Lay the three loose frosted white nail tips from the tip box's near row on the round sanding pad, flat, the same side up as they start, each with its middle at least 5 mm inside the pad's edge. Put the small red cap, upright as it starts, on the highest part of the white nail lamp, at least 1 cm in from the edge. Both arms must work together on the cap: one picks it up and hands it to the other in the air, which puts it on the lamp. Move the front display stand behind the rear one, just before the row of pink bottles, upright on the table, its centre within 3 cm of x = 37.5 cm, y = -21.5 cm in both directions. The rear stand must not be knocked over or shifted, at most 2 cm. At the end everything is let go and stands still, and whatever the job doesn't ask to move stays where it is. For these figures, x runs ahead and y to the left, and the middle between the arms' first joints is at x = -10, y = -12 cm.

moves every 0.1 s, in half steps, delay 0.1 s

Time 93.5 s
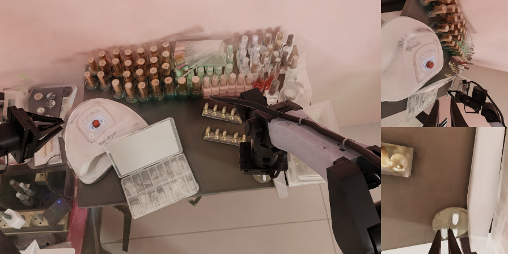C563 R538700324507600498600493496007 L431663338565553555539415536012

R498498502500500502508
R498498500500500500505
hold
hold
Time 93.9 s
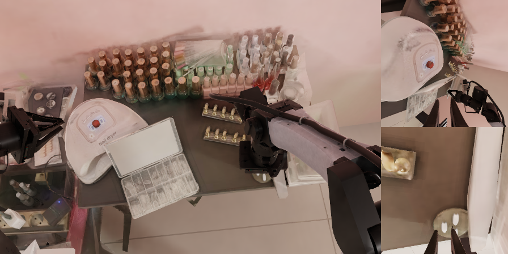C563 R538700324507600499600493496014 L431663338565553555539415536012

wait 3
R498496500
R498490502502500502500
R495460512514500505500
R492430519525500510500
R488396521537500513500
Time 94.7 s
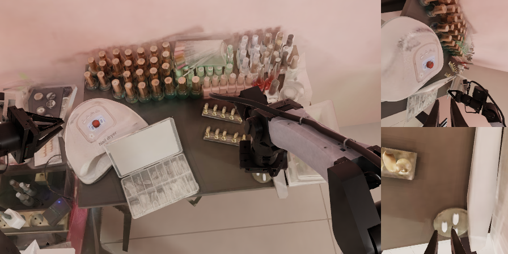C563 R538698325507600500600494496014 L431663338565553555539415536012

R486374519543500516500
R485374509543500514500
R484382501539500513500
R484402495533502511500
